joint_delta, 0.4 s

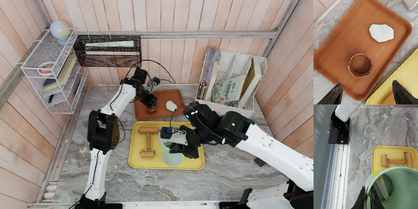R joints 52 80 86 -62 -23 -31, 155 4 281, 0 65 -76, 100 0 0, 8. L joints -19 132 122 -52 13 24, 518 88 128, 36 -37 -86, -72 -70 0, 76. Camera -120 62 880, 63 -1 -78, -1 -100 0

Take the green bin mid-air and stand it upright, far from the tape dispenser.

R500500500500500500492 L497392473415570580486
